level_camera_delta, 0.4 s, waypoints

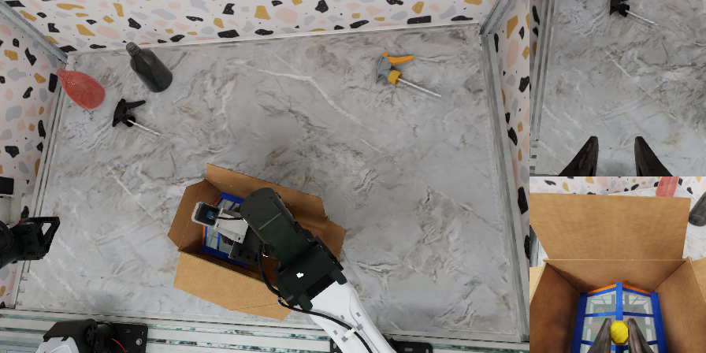R -190 657 101, -78 56 29, 34 -2 94, 16. L -532 618 108, 0 85 53, 100 0 1, 32. Camera 844, -17 95 27, 98 17 0

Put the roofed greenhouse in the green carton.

R501506498498499499516 L500500500500500500499
